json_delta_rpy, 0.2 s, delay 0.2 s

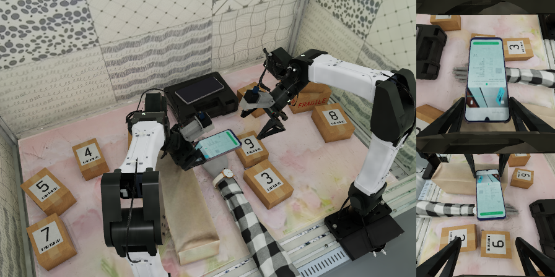R 320 -115 188, -1 71 -71, 100 -1 -1, 91. L 321 66 161, 3 -63 -77, -100 -7 2, 74. Camera -186 270 909, 56 -27 -78, -43 -90 0

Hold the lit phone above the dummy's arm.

{"right": {"grip": 1.00}, "left": {"position": {"x": 0.3, "y": 0.6, "z": 0.2}, "rotation": {"roll": 0.0, "pitch": -0.1, "yaw": 0.2}, "grip": 0.37}}
